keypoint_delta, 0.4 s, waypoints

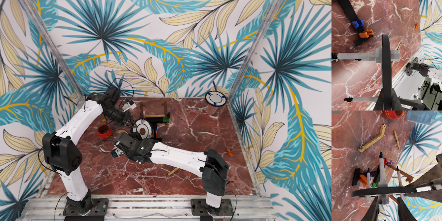R -138 693 383, -21 63 75, -40 -76 52, 29. L -151 686 445, 69 72 -8, 68 -68 -29, 9. Camera 911, 2 78 63, 100 -2 0

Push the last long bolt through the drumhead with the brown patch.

R524486489506505496502499502 L497501503488514507498501502
